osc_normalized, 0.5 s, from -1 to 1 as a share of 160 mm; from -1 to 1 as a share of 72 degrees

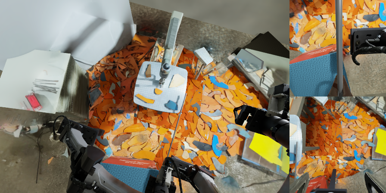R 279 -350 200, 46 1 -89, 2 -100 0, 93. L -43 -158 12, 20 -8 -98, -2 -100 8, 4. Camera 109 -34 655, 25 8 -97, 32 -95 0

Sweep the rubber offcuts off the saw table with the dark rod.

[0.000, 0.000, 0.000, 0.000, 0.000, 0.000, -1.00, -0.016, 0.079, -0.096, 0.035, 0.017, -0.039, 1.00]
